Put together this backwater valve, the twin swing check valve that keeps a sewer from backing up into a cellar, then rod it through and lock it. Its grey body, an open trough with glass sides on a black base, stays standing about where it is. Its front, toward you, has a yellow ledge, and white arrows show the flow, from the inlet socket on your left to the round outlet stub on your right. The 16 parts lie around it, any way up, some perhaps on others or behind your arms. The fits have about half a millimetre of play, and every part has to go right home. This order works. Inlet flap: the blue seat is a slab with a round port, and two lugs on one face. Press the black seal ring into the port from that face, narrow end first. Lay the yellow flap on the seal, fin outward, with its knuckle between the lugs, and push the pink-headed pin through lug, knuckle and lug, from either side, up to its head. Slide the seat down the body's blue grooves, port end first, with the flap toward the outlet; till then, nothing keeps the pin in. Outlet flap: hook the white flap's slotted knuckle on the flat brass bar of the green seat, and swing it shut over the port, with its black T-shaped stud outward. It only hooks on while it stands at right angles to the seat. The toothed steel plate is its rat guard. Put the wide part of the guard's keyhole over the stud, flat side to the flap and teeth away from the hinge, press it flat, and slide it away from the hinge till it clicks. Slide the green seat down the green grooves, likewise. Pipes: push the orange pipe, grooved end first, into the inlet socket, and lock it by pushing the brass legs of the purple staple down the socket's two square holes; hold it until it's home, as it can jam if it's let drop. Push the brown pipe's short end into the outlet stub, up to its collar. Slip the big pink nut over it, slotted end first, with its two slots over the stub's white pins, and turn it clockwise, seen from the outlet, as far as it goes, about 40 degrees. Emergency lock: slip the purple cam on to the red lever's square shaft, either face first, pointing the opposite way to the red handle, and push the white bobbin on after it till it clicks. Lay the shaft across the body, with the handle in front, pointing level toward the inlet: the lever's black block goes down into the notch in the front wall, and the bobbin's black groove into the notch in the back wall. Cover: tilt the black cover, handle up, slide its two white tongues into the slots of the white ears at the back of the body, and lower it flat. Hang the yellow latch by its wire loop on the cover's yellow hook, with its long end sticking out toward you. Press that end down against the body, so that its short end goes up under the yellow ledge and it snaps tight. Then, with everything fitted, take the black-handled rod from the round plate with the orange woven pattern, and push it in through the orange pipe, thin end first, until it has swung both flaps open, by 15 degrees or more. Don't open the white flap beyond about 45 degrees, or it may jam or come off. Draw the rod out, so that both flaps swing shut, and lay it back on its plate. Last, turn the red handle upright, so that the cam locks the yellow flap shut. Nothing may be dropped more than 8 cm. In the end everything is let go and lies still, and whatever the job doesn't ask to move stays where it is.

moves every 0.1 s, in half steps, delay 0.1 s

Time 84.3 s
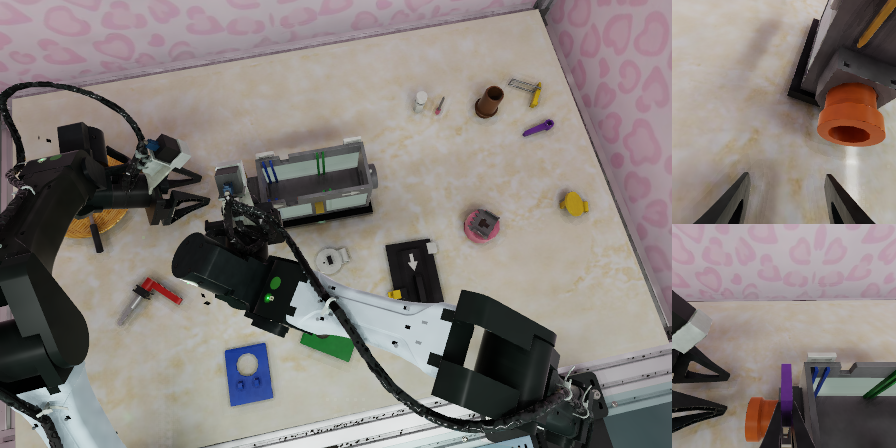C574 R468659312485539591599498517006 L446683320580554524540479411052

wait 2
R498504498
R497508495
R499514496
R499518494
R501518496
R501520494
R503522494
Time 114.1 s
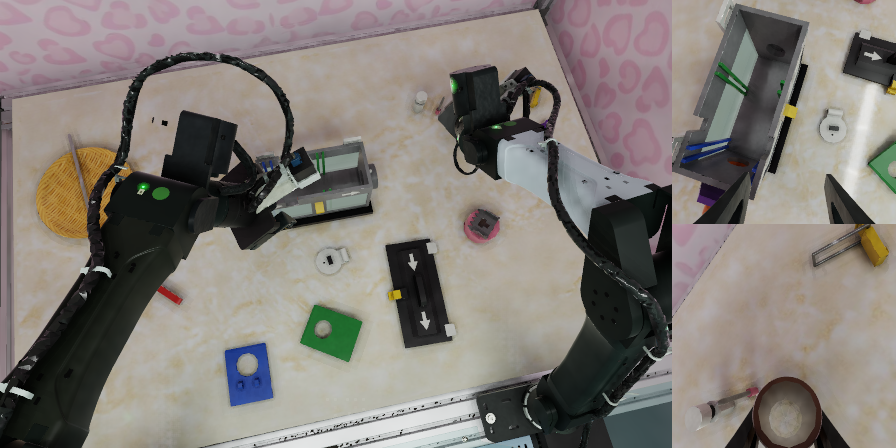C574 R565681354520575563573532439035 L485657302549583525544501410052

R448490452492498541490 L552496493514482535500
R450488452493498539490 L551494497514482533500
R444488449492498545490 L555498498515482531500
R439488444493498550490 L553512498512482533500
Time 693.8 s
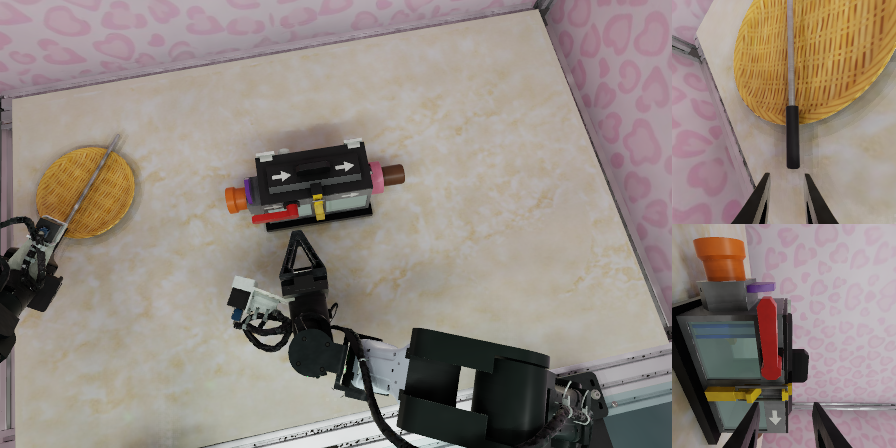C574 R489663294485501599500400501037 L380681292482573566579551465023

R492504501
R493504503
R494504501
R498504502
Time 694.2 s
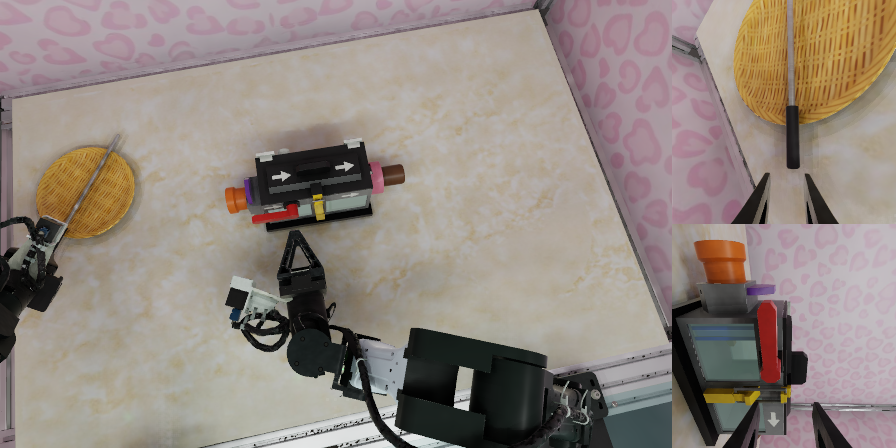C574 R489663294485500599499400500037 L380681292482573566579551465023

hold
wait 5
R501506518
R500510535502502500500
R500510535
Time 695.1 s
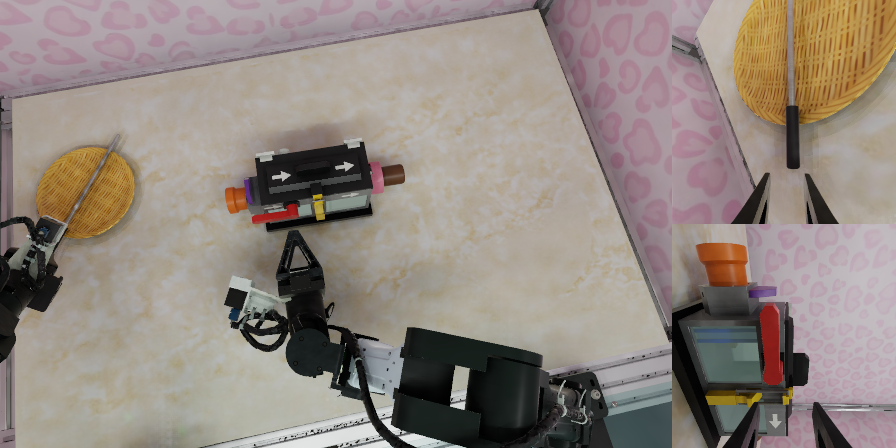C574 R488664294485500599500400500037 L380681292482573566579551465023

R499510538
R497506536
R492504533
R493506527
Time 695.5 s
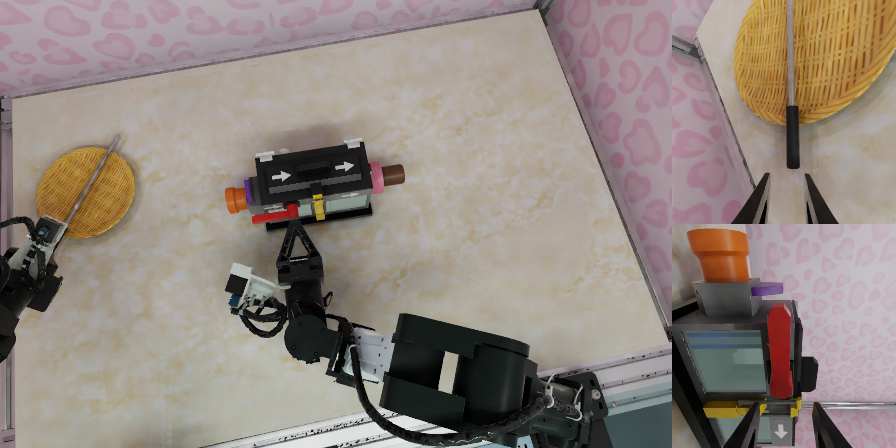C574 R488666299487500599500400500037 L380681292482573566579551465023

R494504523500494498500
R494502521500494498500
R494502523
R495502526
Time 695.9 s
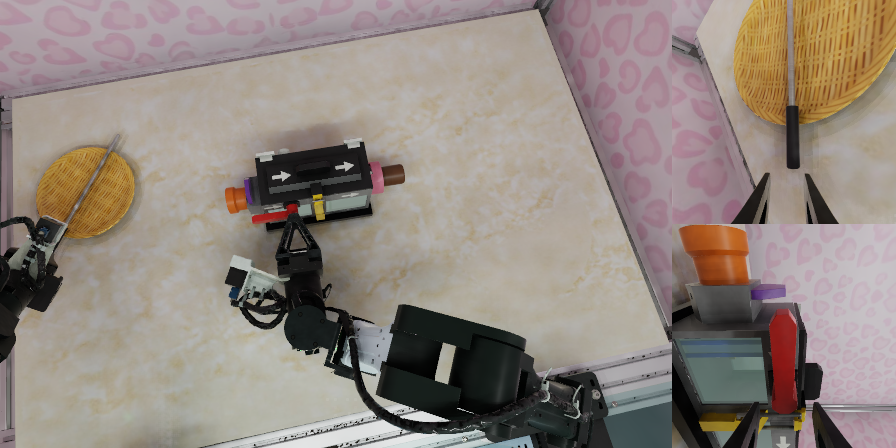C574 R488667302487499599501400499037 L380681292482573566579551465023

R495504526
R496502520
R495504513
R496504509499496496500
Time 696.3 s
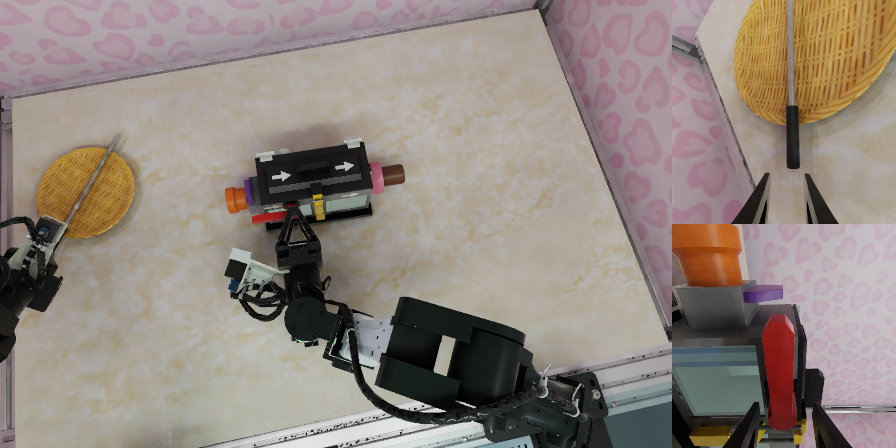C574 R488666305487499599502400499037 L380681292482573566579551465023

R497506507499496494500
R497506507499496494500
R497506507499496494500
R499506508
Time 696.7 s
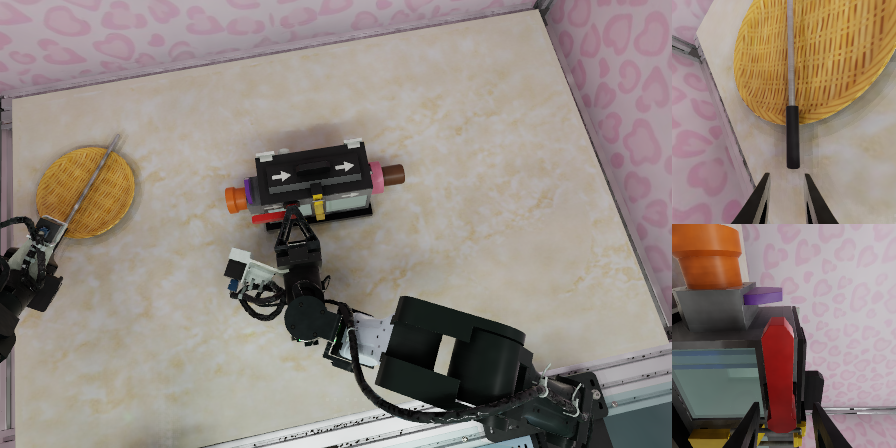C574 R487666305486499599501400499037 L380681292482573566579551465023

R499504506
hold
hold
hold
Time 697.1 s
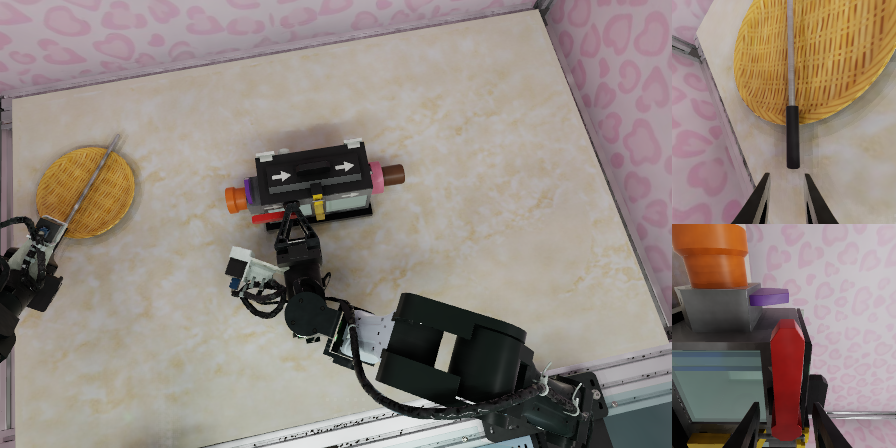C574 R487667306485500599499400499037 L380681292482573566579551465023

hold
hold
R500498498500502502471
R500498498500502502471
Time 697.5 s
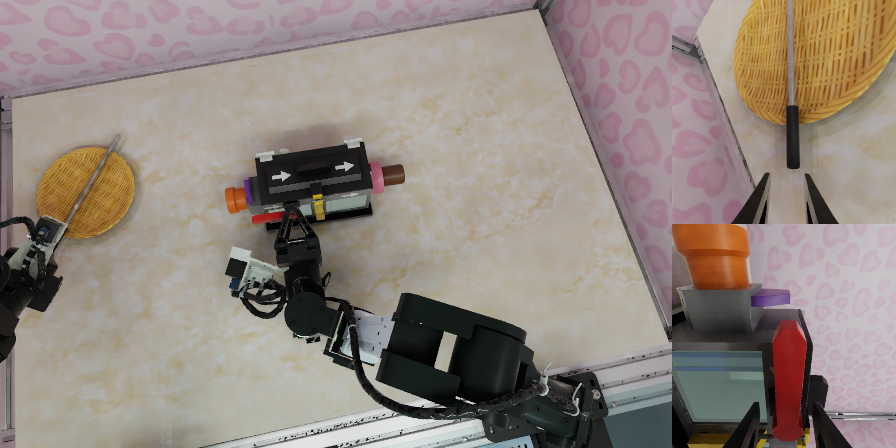C574 R487667306484500599499400500037 L380681292482573566579551465023

R502498500500502502487
R502500500500502502492
R502500498500502502492
R502500498500500502492
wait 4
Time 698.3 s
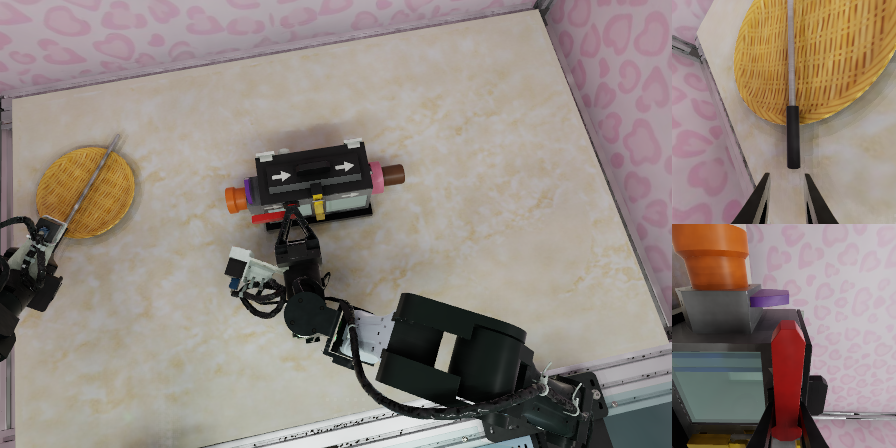C574 R487667306485500599499400499017 L380681292482573566579551465023

R502500500497500514490
R502500502495500526490
R502500502493500537490
R502500502494500544490
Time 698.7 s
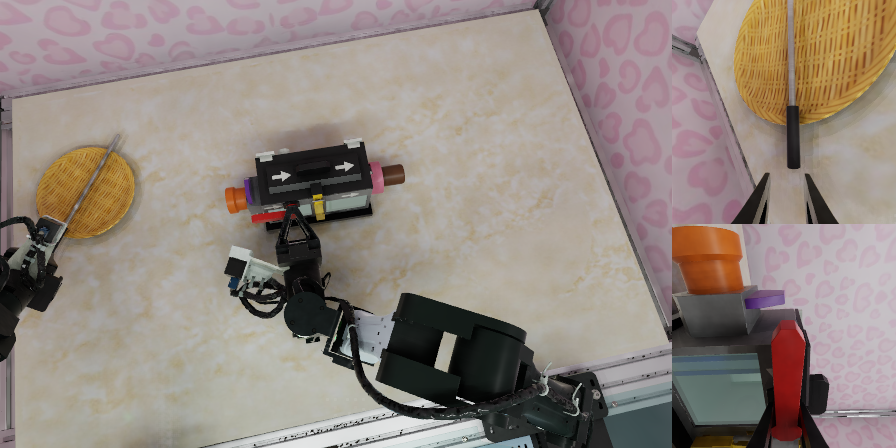C574 R487667306485500599506400501017 L380681292482573566579551465023

R502500502493500548490
R502500502493500548490
R502502502493500550490
R502502502492500551490
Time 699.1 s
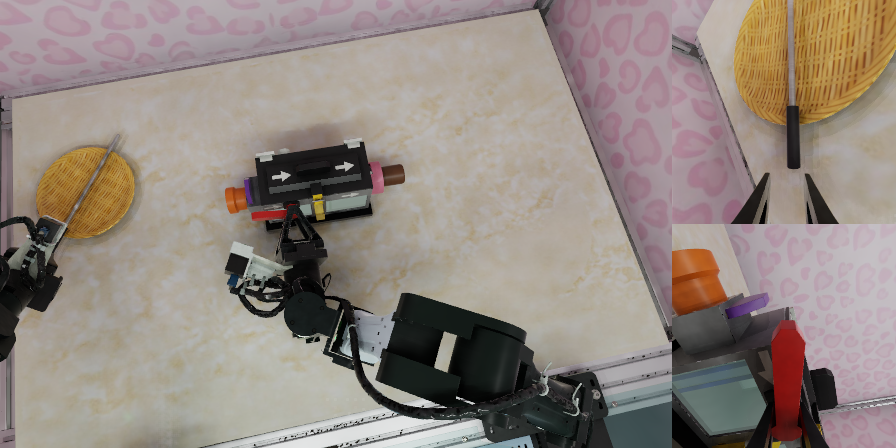C574 R487667306485500599527404504017 L380681292482573566579551465023

R502502502492500551490
R502502502492500551490
R500502502492500551490
R500502502492500551490
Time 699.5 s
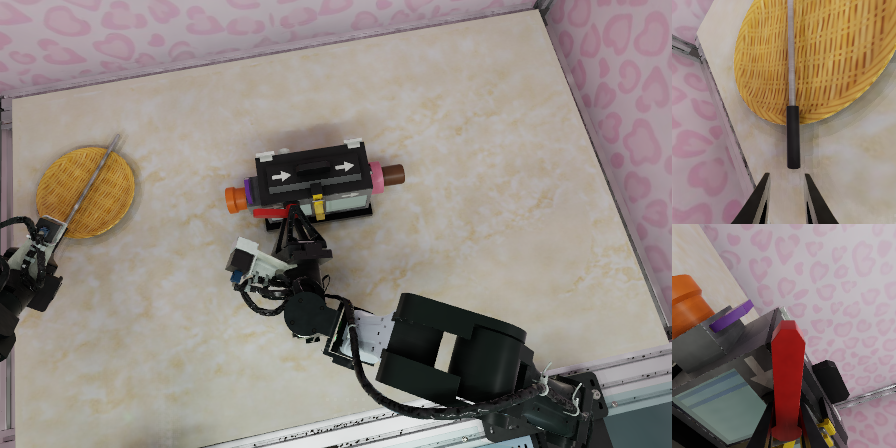C574 R487667306485500599549413507017 L380681292482573566579551465023

R500502502492500551490
R500502502492500551490
R500502502492500551490
R500502502492500551490
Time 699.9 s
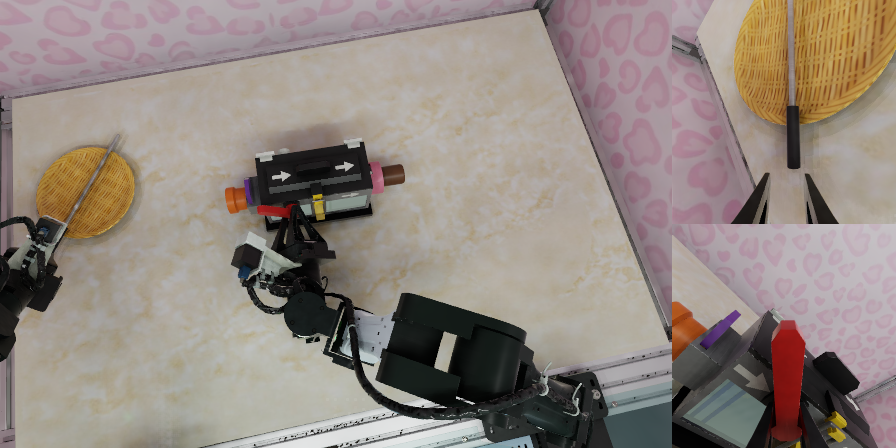C574 R487668306485500599568427510018 L380681292482573566579551465023

R500502502492500551490
R500500502492500551490
R498500500492498551490
R496502499492498551490
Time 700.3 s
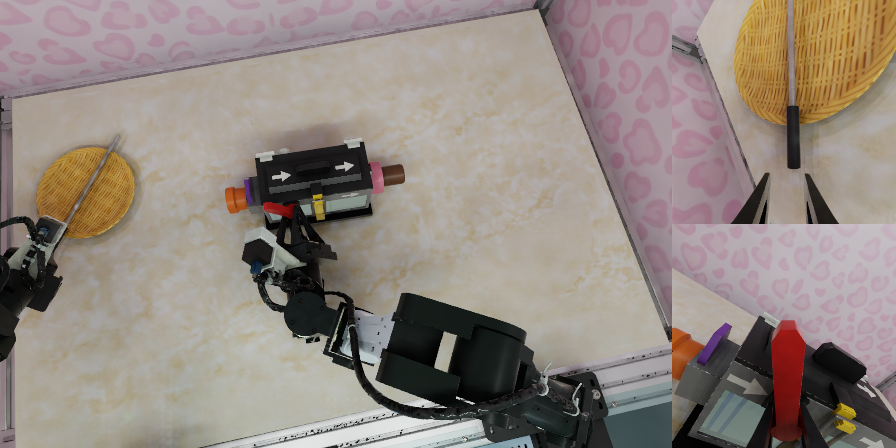C574 R486668306485501599583446513018 L380681292482573566579551465023

R496502497492498551490
R496502499492498551490
R498500500492498551490
R498500500492500551490
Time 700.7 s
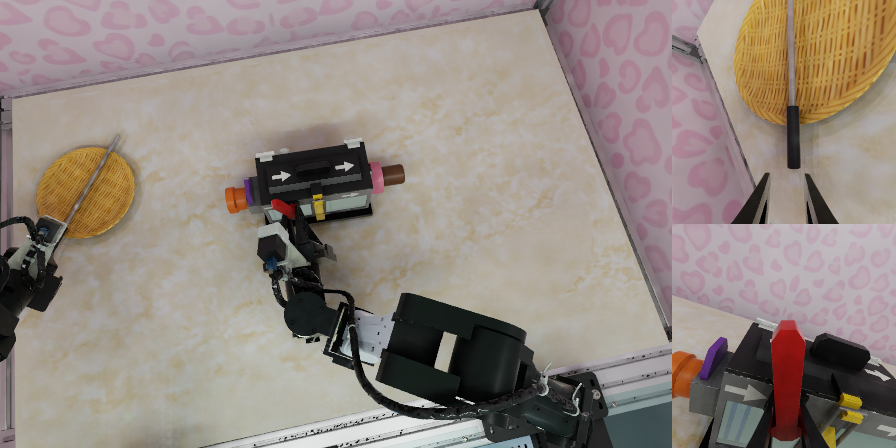C574 R486668306485501599594468514018 L380681292482573566579551465023

R498502500494500546490
R498500500495500540490
R498500502495500536490
R498500502496500532490
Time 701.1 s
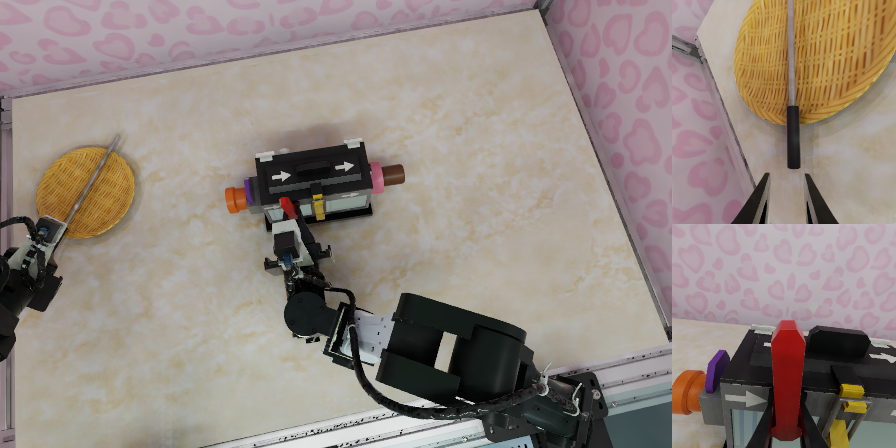C574 R486668306485501599598489515018 L380681292482573566579551465023

R498500502498500524490
R498502500499500514490
R498500500501498508490
R498500502
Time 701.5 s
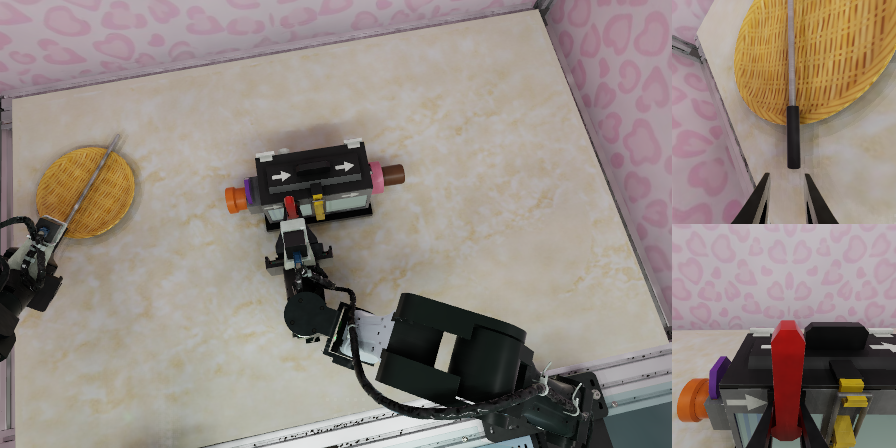C574 R486668306485501599599499515018 L380681292482573566579551465023

R498500502
hold
R500500500500500500518
R502500502500502498518
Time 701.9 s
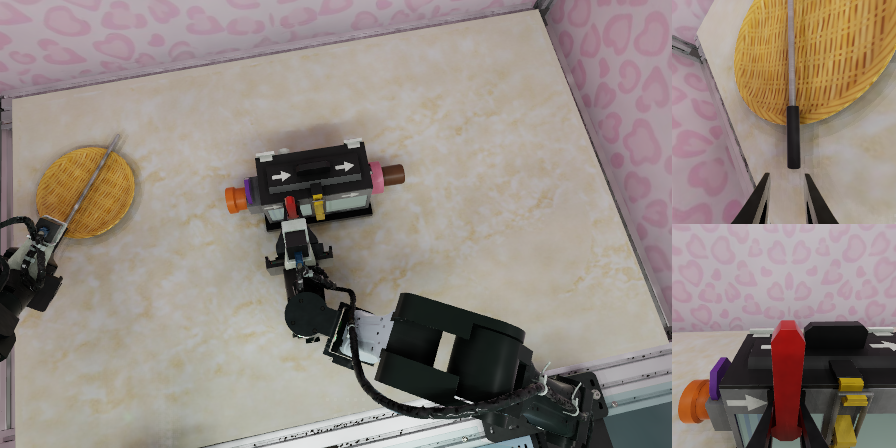C574 R486668306485501599599500515019 L380681292482573566579551465023

R502500502501502496513
hold
hold
hold
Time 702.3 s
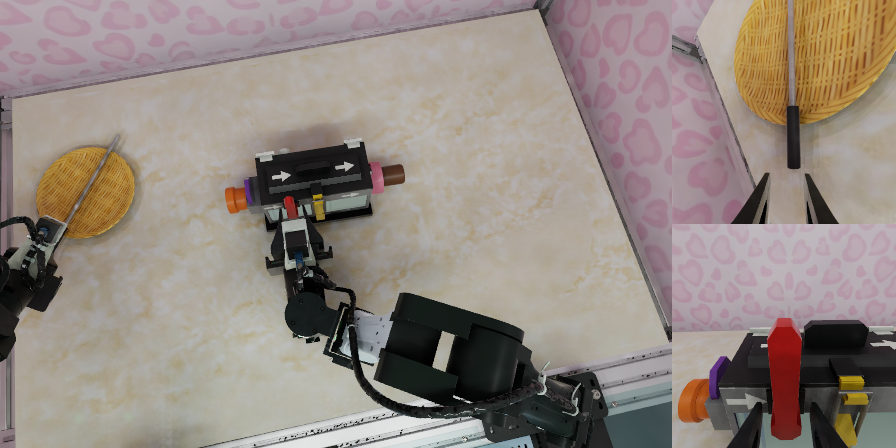C574 R486668306485501599599500515034 L380681292482573566579551465023

R501498492
R501498484500500498500
R502498478
R505500472
R508500457
R513502450
R515498452
